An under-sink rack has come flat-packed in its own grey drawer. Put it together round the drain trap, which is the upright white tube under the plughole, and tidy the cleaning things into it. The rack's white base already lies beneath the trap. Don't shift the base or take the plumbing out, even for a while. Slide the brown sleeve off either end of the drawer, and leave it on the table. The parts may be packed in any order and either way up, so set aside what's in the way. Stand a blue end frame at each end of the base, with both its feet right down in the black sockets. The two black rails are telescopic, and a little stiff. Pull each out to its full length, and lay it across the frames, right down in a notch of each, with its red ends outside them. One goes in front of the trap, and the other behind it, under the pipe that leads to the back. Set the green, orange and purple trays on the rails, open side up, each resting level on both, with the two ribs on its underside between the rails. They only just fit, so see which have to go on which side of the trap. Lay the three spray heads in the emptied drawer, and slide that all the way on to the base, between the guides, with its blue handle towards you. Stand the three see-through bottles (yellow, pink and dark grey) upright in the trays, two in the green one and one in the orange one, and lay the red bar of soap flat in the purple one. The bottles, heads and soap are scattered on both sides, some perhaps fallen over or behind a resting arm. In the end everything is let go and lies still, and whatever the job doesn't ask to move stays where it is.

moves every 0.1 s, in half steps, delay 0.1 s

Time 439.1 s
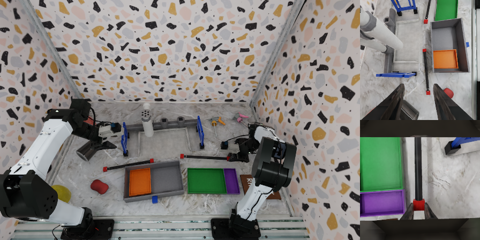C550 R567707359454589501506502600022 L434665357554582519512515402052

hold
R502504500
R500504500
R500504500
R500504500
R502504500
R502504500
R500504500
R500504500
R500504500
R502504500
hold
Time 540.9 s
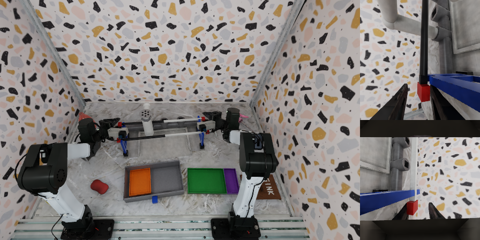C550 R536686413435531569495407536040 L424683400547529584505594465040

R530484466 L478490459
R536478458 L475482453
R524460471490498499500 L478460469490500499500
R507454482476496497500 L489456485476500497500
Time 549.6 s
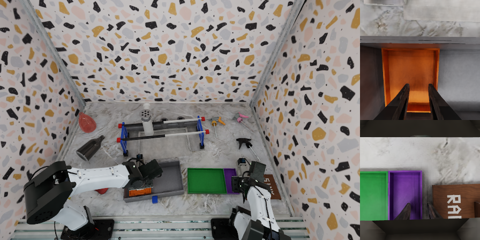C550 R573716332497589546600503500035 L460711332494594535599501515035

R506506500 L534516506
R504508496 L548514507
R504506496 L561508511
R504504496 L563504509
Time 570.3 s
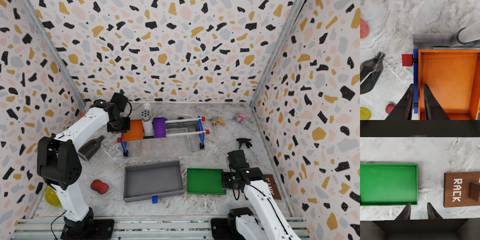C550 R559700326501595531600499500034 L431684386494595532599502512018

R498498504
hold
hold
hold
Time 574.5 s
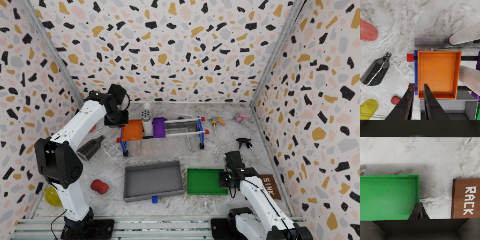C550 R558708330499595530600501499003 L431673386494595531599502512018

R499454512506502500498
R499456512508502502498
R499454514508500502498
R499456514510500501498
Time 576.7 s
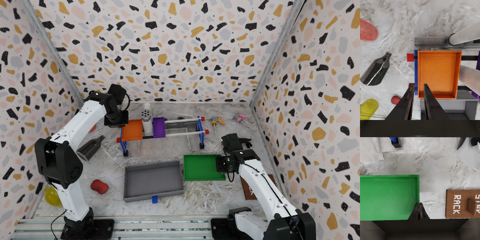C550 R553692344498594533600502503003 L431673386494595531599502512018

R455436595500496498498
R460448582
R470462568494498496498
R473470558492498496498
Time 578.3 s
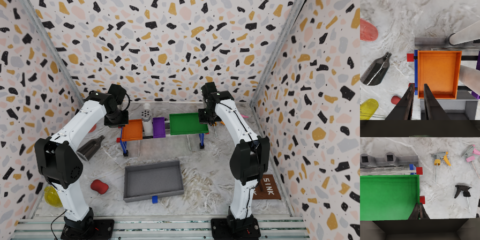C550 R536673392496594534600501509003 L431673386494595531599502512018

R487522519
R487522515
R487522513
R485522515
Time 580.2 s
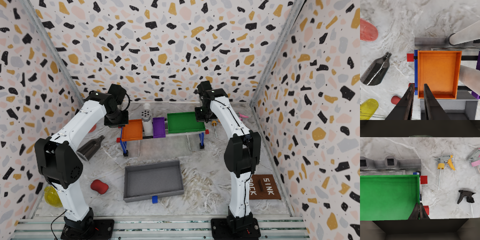C550 R533677397496595532599500511003 L431673386494595531599502512018

R486528501
R488522503
R494514506
R498510504
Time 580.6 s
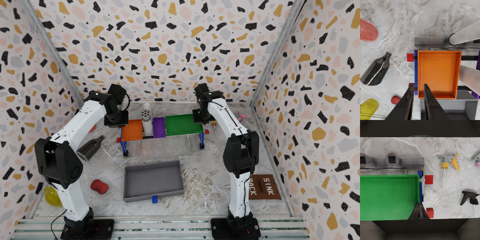C550 R530680397496595531599500513003 L431673386494595531599502512018

R500516504
R502522502
R502526502
R502524502
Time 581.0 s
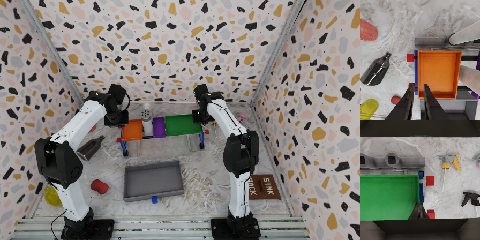C550 R530682397496595531599500513003 L431673386494595531599502512018

R500516502
R500508504
R504506500
R504506498
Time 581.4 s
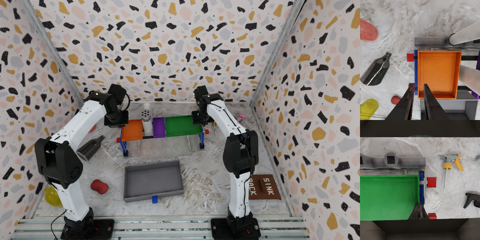C550 R530683398495595532599501513003 L431673386494595531599502512018

R504506498500504500516
R504506498500504500516
R504504496500504500512
R504502496
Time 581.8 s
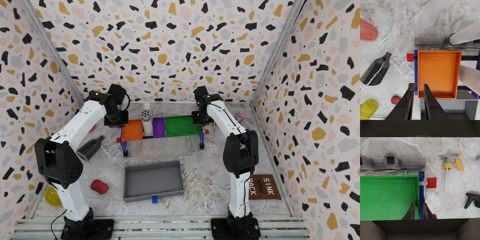C550 R530684398495595532599501512017 L431673386494595531599502512018

R504502496
R504502496
R504502496
R504502496
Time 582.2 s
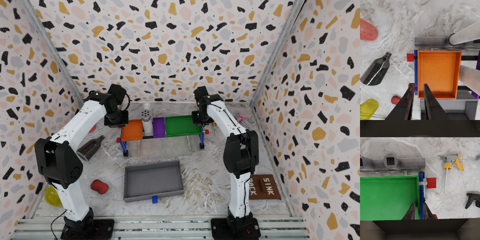C550 R530684398495594533599501511017 L431673386494595531599502512018

R504502496
R504502496
R504502496
R504502496
R504502496
R504502496
R502502496
R502502496
R502502496
R502502496
hold
R512476495 L494504472500490502540
R520450495 L489506443502478502540
R526430495 L484502425504472504533
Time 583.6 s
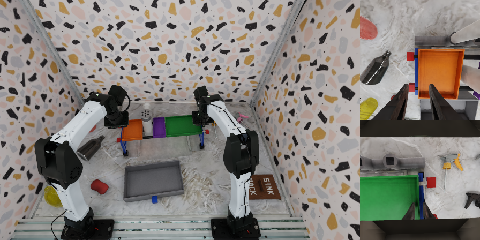C550 R530684397496595531599501511017 L431675383493596528599503514048

R546438501500496500500 L480486435514466505513
R568462504498492500500 L479484451518462507506
R580488496492488500500 L478496459516460507500
R580496496492486502500 L477508455514458507500
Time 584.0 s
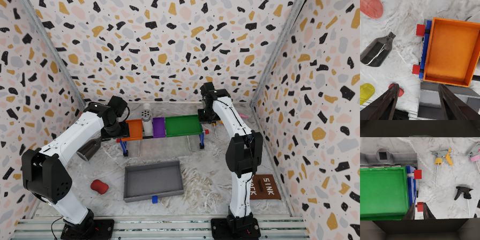C550 R539678394499597526599498510017 L430676369488595527596505527070

R574500496494484502500 L475514451515458509500
R568506496496482502500 L475512447515458509500
R568508494496482504533 L475510447515458509500
R570506498496484504533 L475512445517456509500
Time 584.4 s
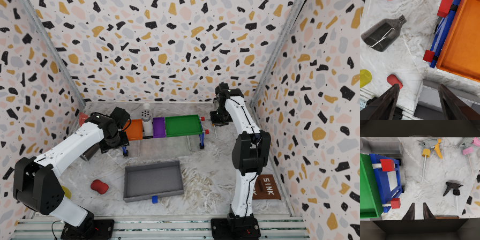C550 R554682392500598518599498514025 L428681359479594526590508543070

R570502500498484504517 L475514443515456509500
R572506502498484504500 L473514441515456509500
R572512500496482502500 L473514439515456509500
R572520500494482502500 L470516436513456511500
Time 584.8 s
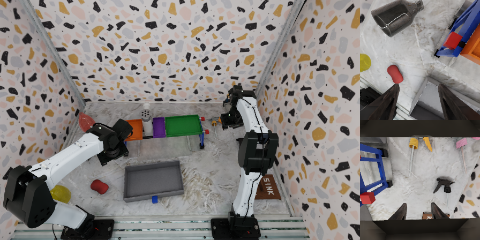C550 R568683389500599513598498517050 L426685348472593525580508559070

R572526502492484502500 L470518434511456511500
R574530504492484502500 L468518432509454512500
R574528506494484502500 L466518432509454514500
R579522508494484502500 L466518434509456514500
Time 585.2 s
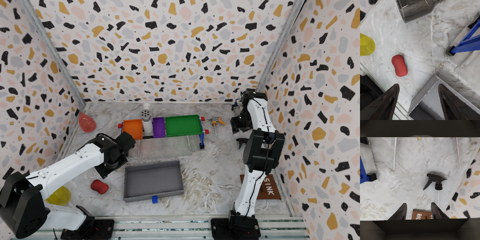C550 R581687386500600506598499522050 L425690337465591521567508573070

R577520510494484502500 L469516440509458514500
R571520510494484500500 L469512448509460514500
R552518507496486500500 L472504461507466512500
R538522506498488500500 L472510467505476512500
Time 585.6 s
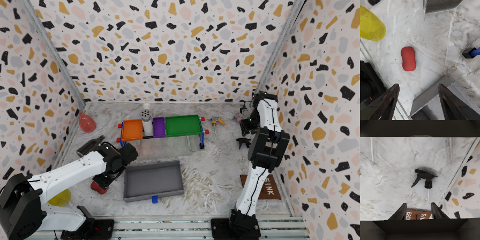C550 R593691385499600500597501526050 L423694328459590517553508585070

R531524510500490500500 L474514473505484510500
R527528515502492500500 L476518473503490510500
R525532515502494502500 L483514483504492508500
R523532517 L487510491504494506500
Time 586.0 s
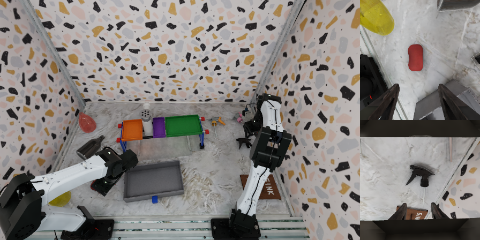C550 R597693383500600498596501529050 L421698323456589513545509589070

R521530515 L488510493504496506500
R517530517 L488510493502496506500
R517530515 L488508493502496506500
R517528517502496500500 L490508493502496506500
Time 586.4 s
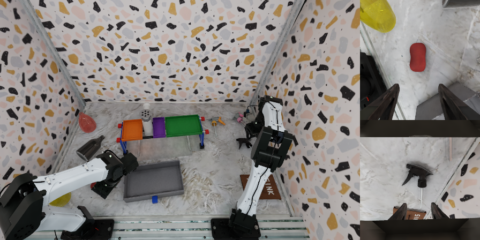C550 R600695383500600497595501530050 L421700322455589513543508590070

R515526517 L490506493502498506500
R511520517 L490502495500500506500
R509516518 L490498497500500506500
R509512518 L490494499500500506500
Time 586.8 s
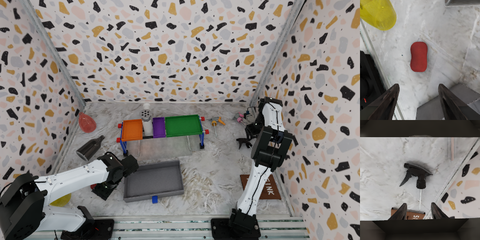C550 R601698383500600496595501531050 L421702321455588513542508591070

R509512518 L490494499500500506500
R507512518 L490494499500500506500
R507510516 L490494499500500506500
R505504514 L490494499500500506500
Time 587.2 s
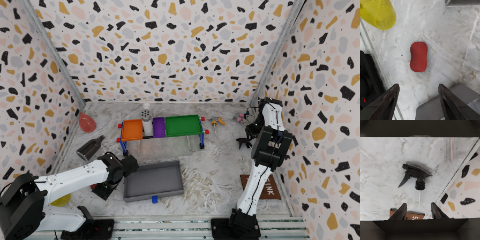C550 R601699383500600496595501532050 L421702321455588514541507591070

R503496512506500502500 L490496497498500506500
R501492510506500502500 L492496496
R498492506 L496498498
R496494502
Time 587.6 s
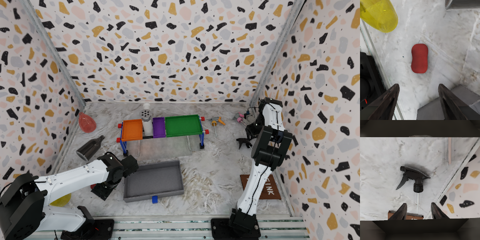C550 R602700385500600497595501532050 L419701321453587513541508591070

R496496500
R496498498
hold
hold
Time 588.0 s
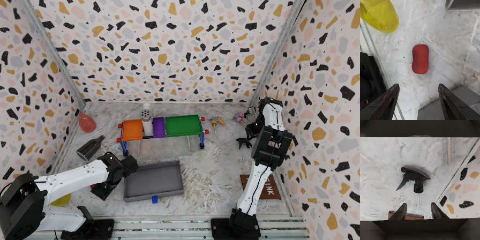C550 R602699385499600498595501532050 L419701321453587513541509591070

hold
hold
hold
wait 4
R500496500
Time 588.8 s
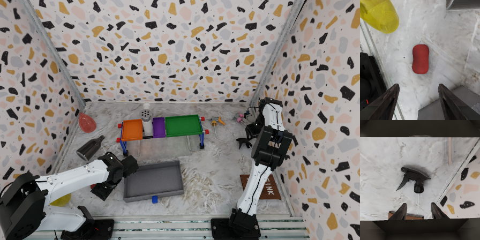C550 R602700385499600498595502532050 L419701321453587513541509591070

R500494500
R502494500
R502494500
R502524500500508500500 L492528502500504500500
R502554500500516500500 L482556503502508500500
R502558500500516500500 L482558503500508500500
R504562504502512498500 L478562507500506500500
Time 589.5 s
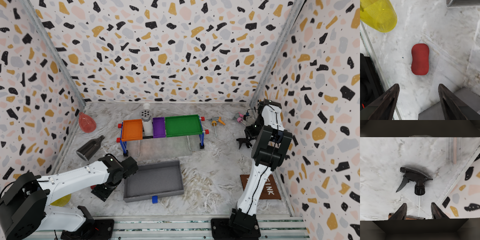C550 R601704384498600496596503529050 L418705320453587513542509590070

R509560512506508498500 L481558519504506498500
R509562512506504498500 L477558517504506498500
R509558512504504498500 L477554517504506498500
R509542512 L489534519506508498500
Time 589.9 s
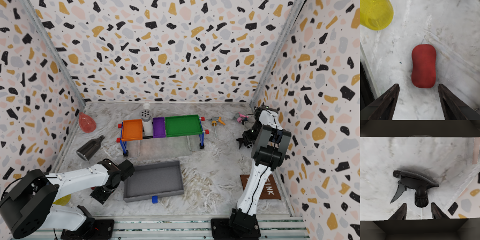C550 R601712383498600497596502526050 L414713320452587512542510590070

R507532510 L497520516504508498500
R504528504 L499510510504506500500
R504526500 L496508506
R502526496496502500460 L494506502500504502464
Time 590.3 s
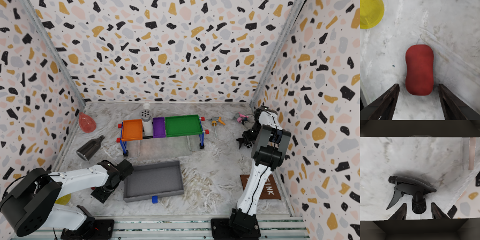C550 R602714385500600500597500526050 L414716322454588514544508590070

R502526496496502500460 L494506500500504502464
R502524494494502502469 L494504498500502502481
R502524494494502502472 L496504498500502500485
R500524494494500502472 L496504496500500500485
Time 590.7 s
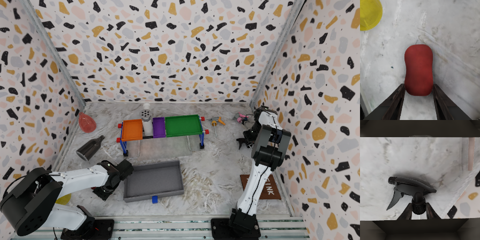C550 R602714385500600501597500526029 L413716323453587516545508589050

R502522494494500500472 L498504496500500500485
R502522494 L498504496
R502522494 L500504494
R502522494 L500504494
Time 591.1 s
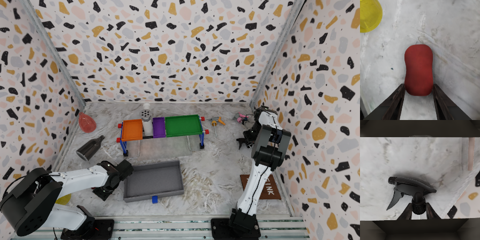C550 R602714385500600501597500526029 L413716323453587517546508589050

R502522494 L500504494
R502494494 L502464494
R502468494 L502424494
R502458494 L502426496
R502450496 L504444498
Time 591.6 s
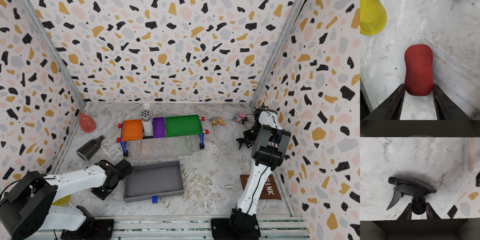C550 R602713385499600499597501525029 L413712323453587518546507589050

R502452496 L495476488492498500490
R502458496 L495488486492498502490
R502460496 L500488494
R502458498 L504488496
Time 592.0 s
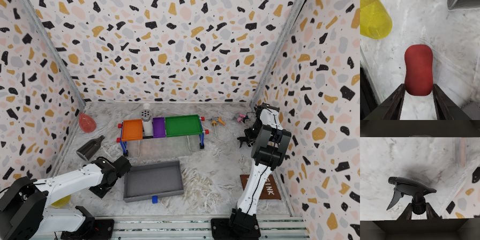C550 R602709384499600497597502525029 L412708323453587516545508589050

R504456502 L506490500
R504460502 L508492502
R504464502 L506496502
R504470500 L504498502
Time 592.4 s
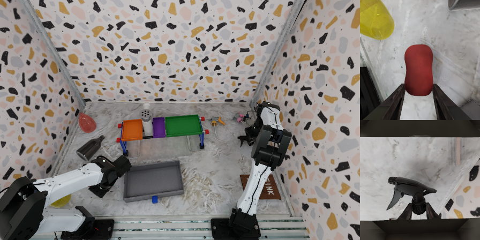C550 R602706385498600497597502525029 L413707323453587515545509589050

R504474500
R504476500
R504476502
R504476502
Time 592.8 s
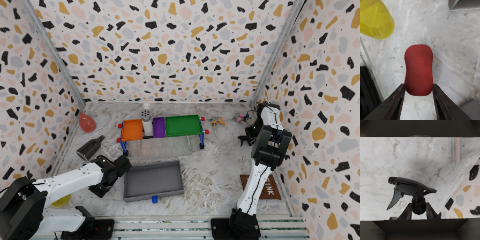C550 R601706384498600496597503525029 L413707323453587515545509589050

R504478504
R504480502
R502484502
R500488500
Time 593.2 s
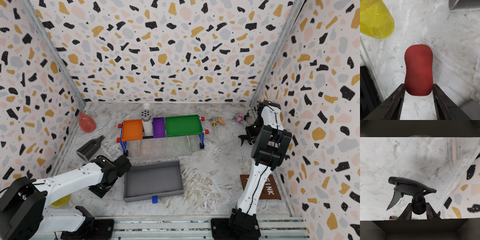C550 R602705385499600497597502525029 L413707323453587515544509589050

R500490502
R500490502
R500490502
R500492502
R500494502
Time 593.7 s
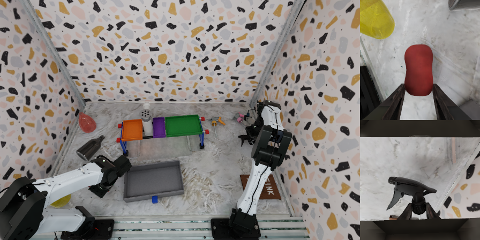C550 R602704384499600497597502525029 L413707323453587515544509589050

hold
hold
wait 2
L536474502500510500490
L572448504500522500490
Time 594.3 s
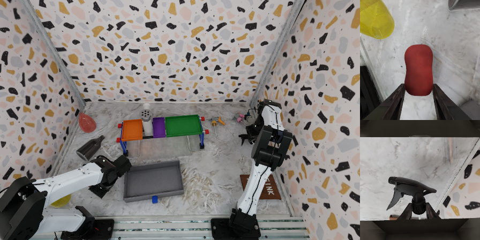C550 R602703385500600498597501525029 L413707323453587516545508589050

L600428504498528500490
L596428495494526504490
L583432483489524511490
L579434482489524513490
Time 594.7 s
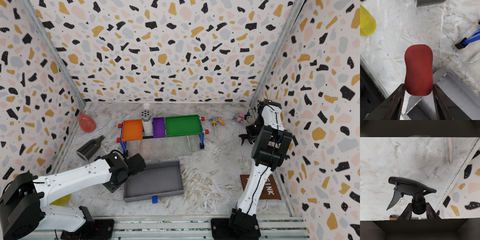C550 R602703385500600498597501525029 L433695327462588528561501579050

L579432484489524515490
L579432488489526515490
L580432490489526515490
L578434490491528517490
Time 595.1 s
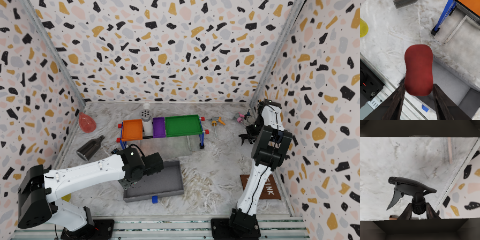C550 R602703385500600498597501525029 L451682327468588534573500569050

L566446500491528517490
L553458511491530519490
L541466522491528521490
L532476544493530520490
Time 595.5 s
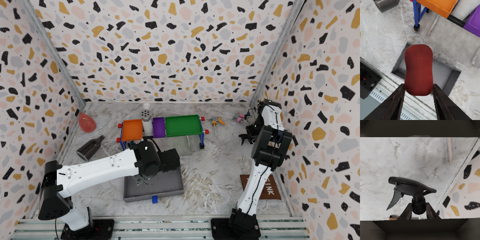C550 R602703385500600498597501525029 L467671328473589538582500558050

L525486563495532518490
L518494577495532518490
L513500591497530518490
L515506599499532514490
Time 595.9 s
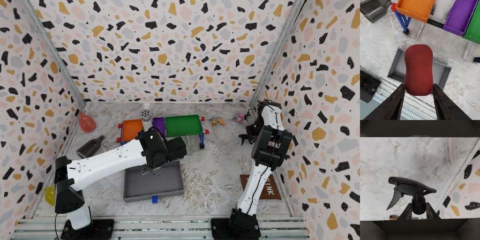C550 R602703385500600498597501525029 L473667337476589539588503547050

L514512601501532514490
L516512605503532512490
L520510607503532510490
L522510609502532508490
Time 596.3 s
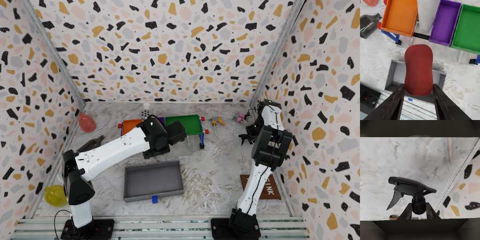C550 R602703385500600498597501525029 L475667350479589541593506536050

L522514609502532508490
L522516607502534506490
L523518597500532504490
L520518575500528504490
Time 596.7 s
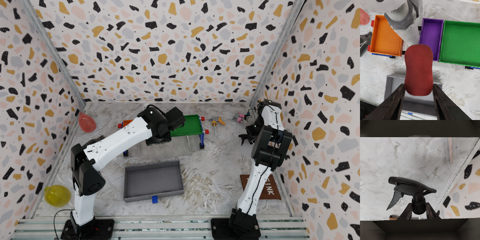C550 R602703385500600498597501525029 L476667365482588544597508523050

L518524565500520502490
L515530555498514502490
L513532553498510500490
L511532551500506500490
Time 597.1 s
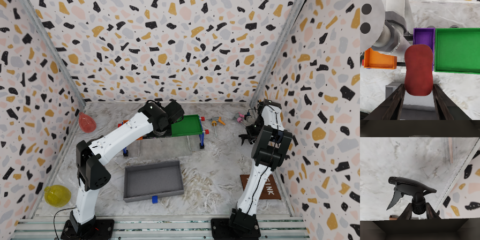C550 R602703385500600498597501525029 L478668373485588546598509515050

L509530546
L510524541
L510522539
L508524540
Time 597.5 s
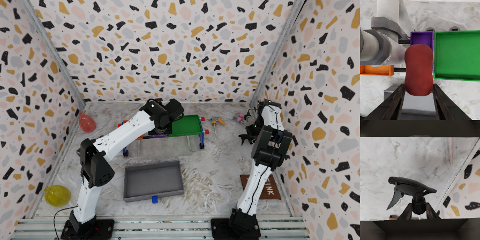C550 R602703385500600498597501525029 L478670377485588545599510513050

L506524540500504498490
L506526538
L508522532
L508520528
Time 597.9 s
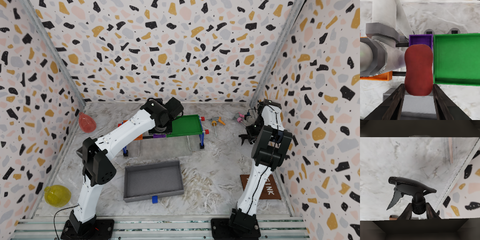C550 R602703385500600498597501525029 L478671379485588545599510513050

L509518524
L507518522
L507518522
L507518522
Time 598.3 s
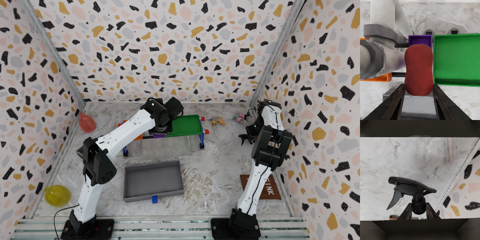C550 R602703385500600498597501525029 L478672380486588545599510512050

L505516520
L503510514
L502502508
L502496502
